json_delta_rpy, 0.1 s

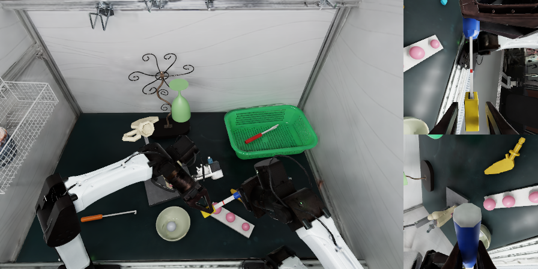R 188 -190 215, 50 37 -78, -66 -41 -63, 18. L 145 -84 209, -47 -67 -58, -61 -22 76, 38. Camera -140 -65 878, 65 0 -76, -1 -100 0

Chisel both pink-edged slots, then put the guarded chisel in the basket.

{"right": {"grip": 0.00}, "left": {"position": {"x": 0.4, "y": 6.5, "z": 3.2}, "rotation": {"roll": 0.3, "pitch": 0.3, "yaw": -0.4}, "grip": 0.42}}
